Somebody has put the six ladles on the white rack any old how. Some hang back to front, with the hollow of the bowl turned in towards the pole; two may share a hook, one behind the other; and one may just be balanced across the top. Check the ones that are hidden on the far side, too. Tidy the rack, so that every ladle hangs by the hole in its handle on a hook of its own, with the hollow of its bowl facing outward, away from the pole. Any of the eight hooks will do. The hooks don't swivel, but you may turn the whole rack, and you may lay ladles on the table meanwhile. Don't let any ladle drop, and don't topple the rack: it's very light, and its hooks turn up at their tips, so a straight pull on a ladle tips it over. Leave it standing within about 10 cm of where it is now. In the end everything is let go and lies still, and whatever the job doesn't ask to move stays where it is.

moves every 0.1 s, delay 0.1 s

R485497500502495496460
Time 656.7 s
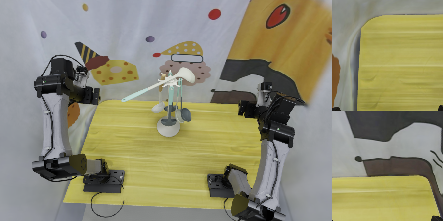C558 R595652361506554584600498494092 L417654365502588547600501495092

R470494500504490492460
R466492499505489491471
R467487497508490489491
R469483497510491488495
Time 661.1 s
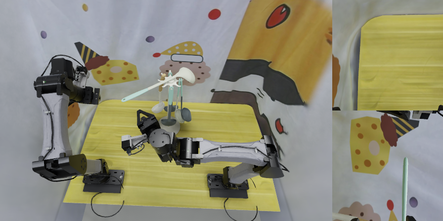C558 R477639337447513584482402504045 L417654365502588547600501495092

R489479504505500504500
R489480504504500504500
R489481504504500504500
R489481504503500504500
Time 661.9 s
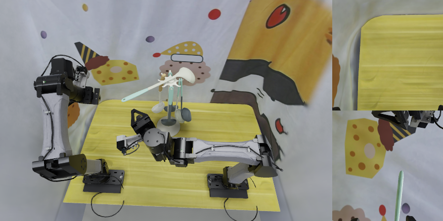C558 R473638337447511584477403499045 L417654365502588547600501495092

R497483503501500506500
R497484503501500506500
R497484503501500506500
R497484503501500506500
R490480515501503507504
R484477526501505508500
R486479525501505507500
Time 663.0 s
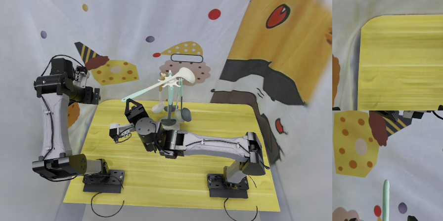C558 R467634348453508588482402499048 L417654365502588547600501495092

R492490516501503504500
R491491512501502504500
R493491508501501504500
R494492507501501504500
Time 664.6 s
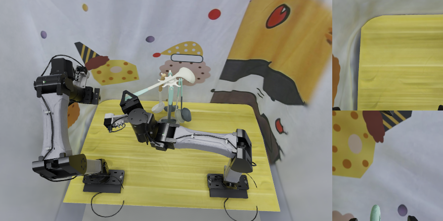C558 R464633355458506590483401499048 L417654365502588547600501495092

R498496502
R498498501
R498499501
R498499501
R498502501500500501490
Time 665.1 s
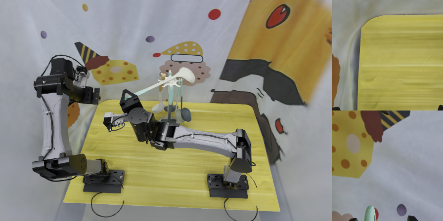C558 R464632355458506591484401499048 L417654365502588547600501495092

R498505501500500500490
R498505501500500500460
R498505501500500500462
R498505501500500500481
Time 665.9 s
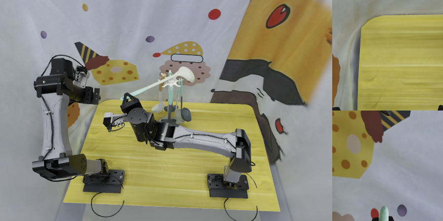C558 R464633355458506591484401499008 L417654365502588547600501495092

R500491501500500503493
R500483501500500503493
R500475500500500504493
R501464500500500503493
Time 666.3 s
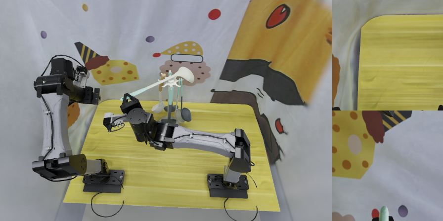C558 R463633356458506591485401499008 L417654365502588547600501495092

R502459500500500500493
R503460499
R503464499499500495493
R502482499498500493493
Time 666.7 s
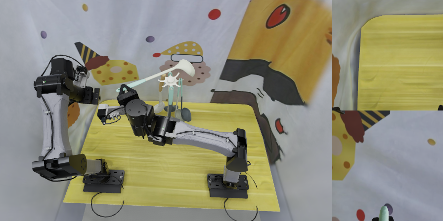C558 R463618356458502591491400498008 L417654365502588547600501495092

R502496499498499492493
R502507499498499492493
R501508499498500493493
R501504499499500495493
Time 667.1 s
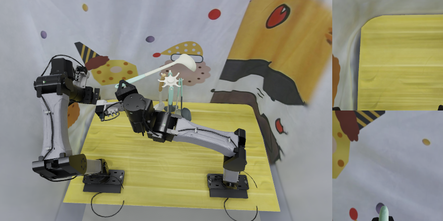C558 R463615356458503591488401498008 L417654365502588547600501495092

R501502499499500496493
R502500499499500497493
R502499499
R503498499
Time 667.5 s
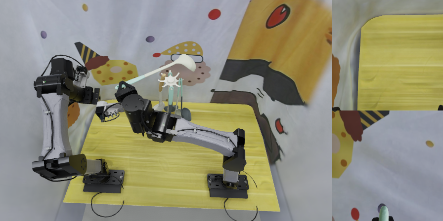C558 R463616356458505591486401499008 L417654365502588547600501495092

R503497499
R503497499
R503497499
R492486497501495502493
R482474496502491505493
R475467495504489508493
R470466494504486510493 L502499500507502499460
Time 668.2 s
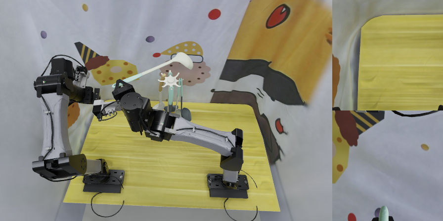C558 R459613356454502589490401498008 L417654365502588547600501495092

R467469493505484511493 L504499501514505499460
R473474493505486509493 L505497501515505499466
R472473490504485512493 L506487503522508499487
R471468488504484516493 L507484508527509499493
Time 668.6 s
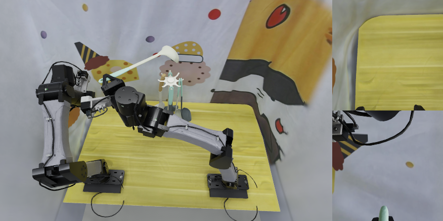C558 R450607355444496583499400494008 L417657364504585552600500493044

R471466487501485522493 L509486508529511498500
R474470487498486525493 L511483509531512498500
R482479491493489525493 L513478511533514498500
R489483494489491526493 L514477511533514498500
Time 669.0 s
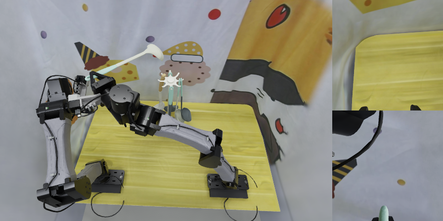C558 R440602354436487576515401495008 L419658363510572569599499487041

R496487499486493526493 L516475510534515498500
R500487503484494527493 L517472508534515498500
R503490507483495527493 L519469505534516498500
R505494511482496526493 L521466503534516497500
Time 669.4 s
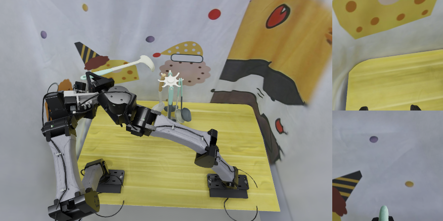C558 R437603354436484575534406509008 L422657363520552583597498478041

R506498511481496525493 L524464500533517496500
R506502510481495523493 L525463497533517495500
R506504507480495522493 L527460493532517494500
R510498504480495523493 L528459490531517494500
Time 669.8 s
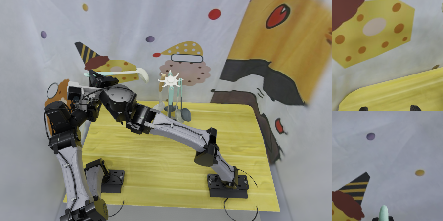C558 R437607359437485577551418526008 L427653363533527591594500466041

R516489501480496525493 L529455486531517493500
R519486499480497525493 L528453484530516493500
R524482499480498526493 L529451480530516492500
R528477499480499527493 L529450477529516492500
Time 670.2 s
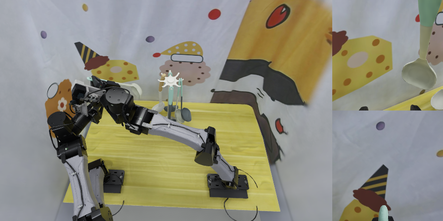C558 R435615360437491577562434542008 L434645360546499589589503455041

R531477500480500527493 L532450471529517492500
R532479501480501525493 L531451468527516492500
R529479501485501520493 L524460473521512494500
R529482501486502518493 L522468484513513495500
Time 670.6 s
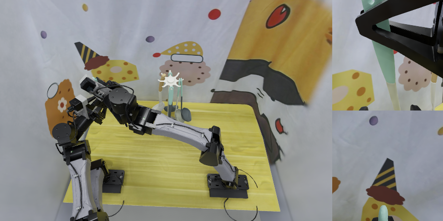C558 R439616360438494578572455554008 L442635354558475578581507442041

R529485501486502515493 L519476496505512496500
R529487500487502514493 L517482504500512496500
R527485500489502512493 L512485506498509496500
R527486500490503510493 L506483501501505498500
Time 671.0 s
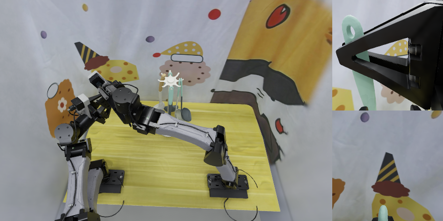C558 R442617361438497579576471558008 L449631354567471568573506432041

R526487499491503509493 L503482496504502499500
R526489499491503507493 L502483494505501499500
R526489499492503506493 L502484494504501499500
R526488500493503506493 L502485495503501499500
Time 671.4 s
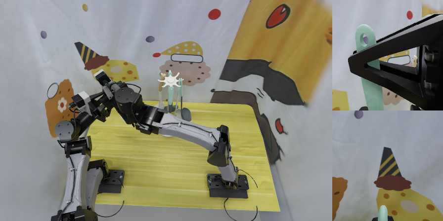C558 R445619361439500579578481560008 L449630354568471567571505430041

R527489500493503506493 L502486495503501500500
R525488500494503506493 L502486496503501500500
R522486499496502505493 L502487496503501500500
R519484498497502504493 L501487496503501500500
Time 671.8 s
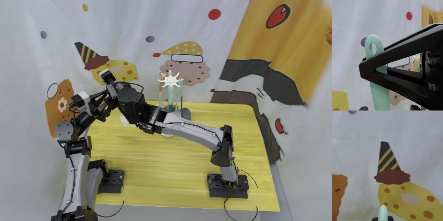C558 R447620361440503580579487560008 L449630354568470567571505430041

R518484498498502503493 L501488496
R517483498499502503493 L502488496
R517481498500502503493 L502488496
R517481498500502503493 L502488496
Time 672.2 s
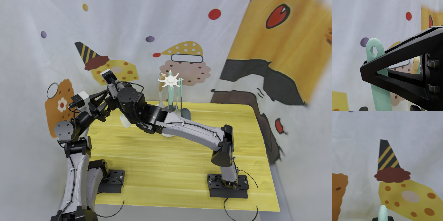C558 R448621362440504580579489560008 L450630354568470567571505430041

R517481498500502503493 L501488496
R517481498500502503493 L501488496
R517481498500502503493 L501488496
R517481498500502503493 L502488496
R516482498500502503493 L502488496
R512486499501502503493 L502489496
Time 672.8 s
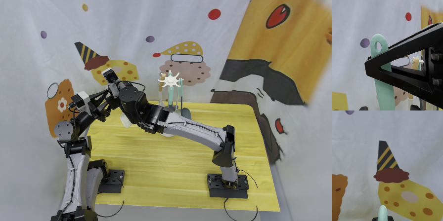C558 R450618361440504580579490560008 L450629354568470566571506430041

R506495500 L501491497
R500504501 L501492498
R497507502 L501492498
R497505502 L501492498
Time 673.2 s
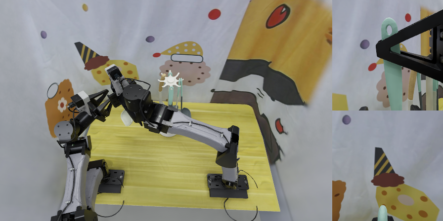C558 R453615361441502581580491559008 L450629354568470566571506430041

R498504501 L501492498
R498504501 L501492498
R498504501 L501493498
R498504501 L501496498
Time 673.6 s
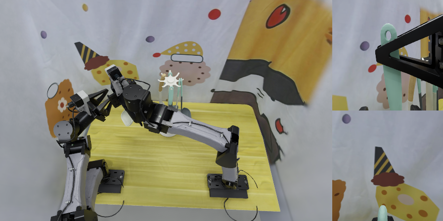C558 R453615361441502581580491559008 L450627353569469566571507430041

R498503501
R498503501
R498502501
R498501501
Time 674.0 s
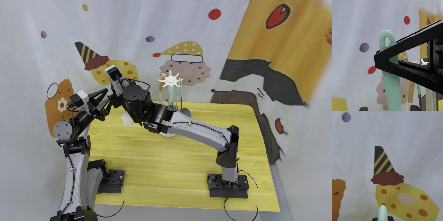C558 R452616361441502581580491559008 L450627353569469566570507429041

R498501501
R498501501 L506501504498504499493
R498501501 L512501508496507499493
R498501501 L513502510495507499500
R498501501 L510501511495506499500
R498501501 L507499510497504499500
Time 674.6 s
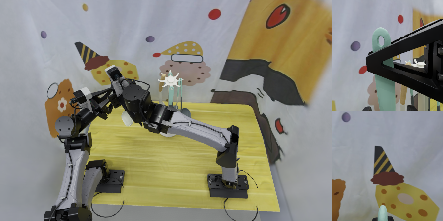C558 R453616361441502581580491559008 L454627355573470561565504424035

R498501501 L505499509497503499500
R498501501 L504499506
R498501501 L503497505499501500500
R498501501 L504496505499501500500
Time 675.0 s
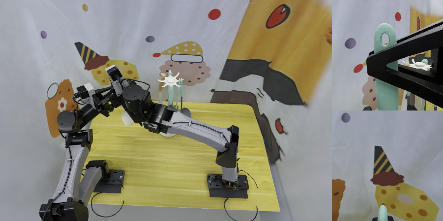C558 R453615361441502581581491559008 L456627357576472559561501421035

R498502501 L504497507499502500500
R498503501 L503500508
R498503500 L501502506
R498504500 L500500503
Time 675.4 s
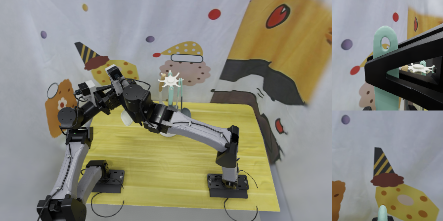C558 R453615361441501581581492558008 L458626359578473557559500419035

R498504500 L499498500
R498504500 L499498500
R498504500 L499498500
R498504500 L499498500
R498504500 L499498500
R498504500 L499498501
R498504500 L499498500
R498504500 L499498501
R498504500 L499499501
R498503500
R498503500
R498502500 L498499501
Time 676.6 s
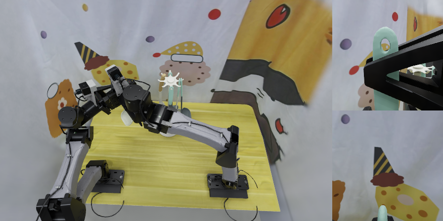C558 R453615361442502581581491558008 L458626359578473557559499419035

R498502500 L498499501
R498502500
R498502500
R498502500
R498502500
R498502500
R498502500
R498502500
R499502500
R499502500
R499502500
R499502500 L500500500500500500474
R499502500 L500500500500500500474
R499502500 L500500500500500500487
R499502500 L501500499500501501490
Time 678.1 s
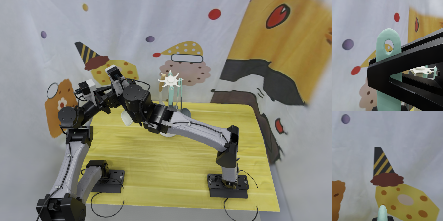C558 R453615361442502581581491558008 L458626359577473558560499420019

R499502500 L501500499500501501490
R499502500 L501500499500501501490
R499502500
R499502500
R499502500
R499502500
R499502500 L501501499
R499503500 L501501499
R499502500 L501501499
R499503500 L501501499
R499503500 L501501499
R499503500
R499503500
R499503500
R499503500
R499503500
R499502500
R499502500
R499502500
R499502500
R499502500
R499502500
R499502500
R499502500
R499502500
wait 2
R499502500499499499527
R499502500499499499527
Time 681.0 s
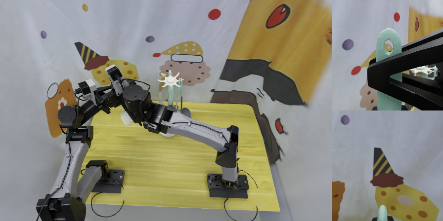C558 R452615361442501581581492558011 L458626359577473557559500419019

R500501500499499499520
R502497499 L499498501
R502497499 L499498502
R502497498 L498499502
R511497487 L497499502
R520497475 L497498502
R525497471 L498499502
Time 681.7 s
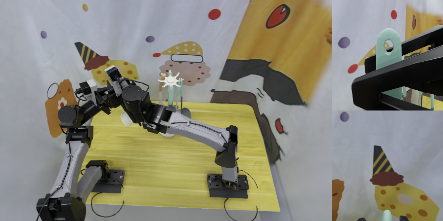C558 R452617361442502581581491558033 L458627359579475556558499418019

R534497469499501501500 L498498502
R542495471499504503500 L498497502501497498490
R544492478499506505500 L497497502501497498490
R547493484499508506500 L504500507500501501490
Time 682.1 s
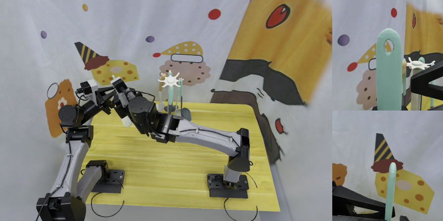C558 R459623352442507581580487558033 L458627359579475556557499418019

R551490490498510510500 L511504512499504504490
R557490492498511512500 L517507516498508507490
R560486492498512514500 L519513519497509509490
R560486491498512515500 L519517519495510510490
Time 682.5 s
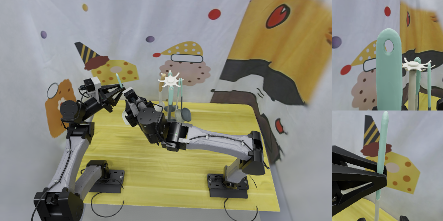C558 R470630349449511585584484553033 L462627361584478550552502415019

R559488492498512515500 L520518516496510511490
R558492492498512514500 L520518515497511511490
R557495493498512514500 L520518514498512511490
R556497493499511513500 L520521515497512511490
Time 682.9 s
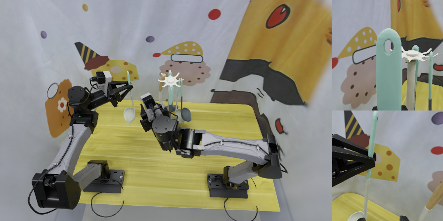C558 R484634346457511590589488544033 L469631367591489541541503409019

R554498493499511513500 L519522514497511510490
R551498493499511513500 L518520510497511509490
R545496494499510513500 L516518508498509508490
R539495495499508512500 L514516506497508507490
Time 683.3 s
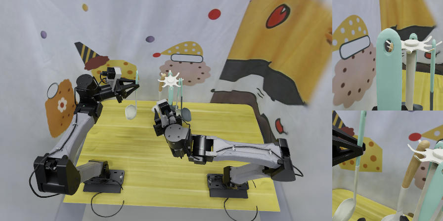C558 R497638344465511593593491536033 L474635372595498530530505405019

R533494496499507511500 L510515505498506505490
R526492501500507510500 L511513502497506504490
R520493505500507508500 L512512501497505502490
R516494508500507506500 L513509500496505502490
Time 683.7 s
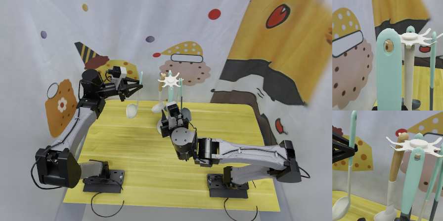C558 R503639343469510595595494531033 L478638373597502524524506403019

R515493509500507506500 L512508500497504501490
R514494511500507506500 L510507500497504501490
R512495510500507505500 L510508500497504501490
R511494510500506505500 L510507501497504501490
